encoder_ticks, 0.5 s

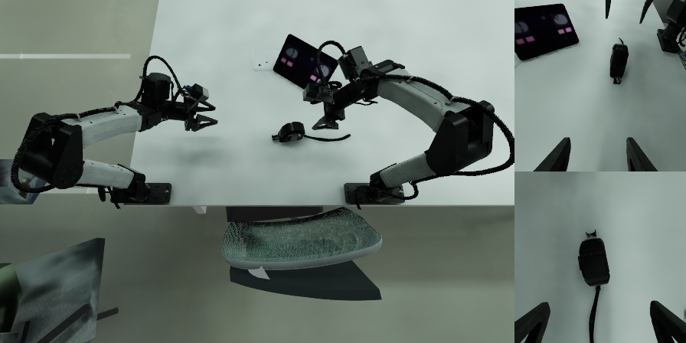R joints 26 84 61 -50 -33 -57, 235 -187 142, -1 60 -80, 100 -3 -3, 94. L joints -26 78 33 5 49 26, 235 148 137, 14 -90 -42, -98 -19 9, 52. Camera -205 2 856, 32 0 -95, 0 -100 0
2341,3002,2737,1483,1674,1399,94,1757,2931,2420,2106,2601,2349,52

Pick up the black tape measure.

2376,3056,2756,1505,1631,1335,94,1723,3011,2420,2227,2665,2379,47
